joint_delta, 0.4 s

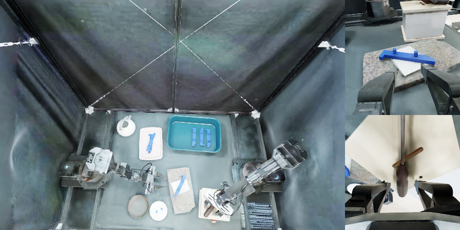R joints 32 -15 40 8 44 159, -200 -197 126, -28 24 -93, -65 -76 0, 46. L joints -7 23 57 0 -70 1, -61 35 70, -14 -97 -18, -99 15 -1, 34. Camera -219 19 1258, 45 -1 -89, 2 -100 2

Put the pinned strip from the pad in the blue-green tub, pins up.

R445473380509654461501 L500500500500500500501
